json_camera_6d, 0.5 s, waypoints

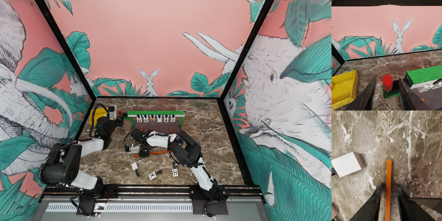R -158 291 897, -29 63 72, -13 -77 62, 33. L -308 18 897, 16 -63 76, 99 14 -9, 49. Camera 897, 1 -63 -78
{"right": {"position": [-0.158, 0.291, 0.897], "rotation": [-0.948, -0.088, -0.305, -0.128, -0.772, 0.623], "gripper": 0.033}, "left": {"position": [-0.308, 0.018, 0.897], "rotation": [0.049, -0.763, -0.645, 0.986, 0.140, -0.090], "gripper": 0.049}}

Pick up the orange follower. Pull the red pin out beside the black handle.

{"right": {"position": [-0.158, 0.291, 0.897], "rotation": [-0.949, -0.082, -0.304, -0.131, -0.776, 0.617], "gripper": 0.000}, "left": {"position": [-0.308, 0.018, 0.897], "rotation": [0.046, -0.757, -0.652, 0.987, 0.135, -0.088], "gripper": 0.000}}
